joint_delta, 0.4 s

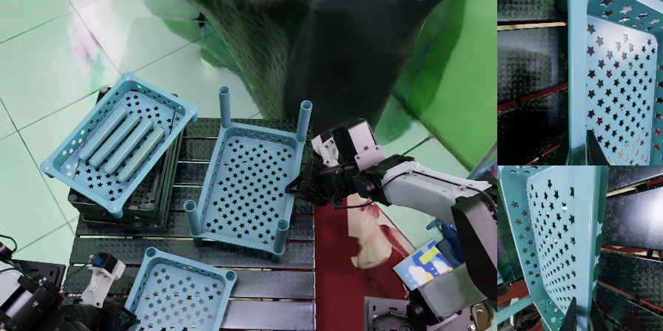R joints 34 86 39 -9 -33 50, 224 -139 66, 8 71 -70, -8 -70 -71, 11. L joints -119 79 30 -23 -27 -109, -51 145 25, 27 -47 -84, -16 -88 44, 16. Camera -220 -93 988, 47 5 -88, 11 -99 0

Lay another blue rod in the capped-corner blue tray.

R500514490462520500489 L458434513399489455527
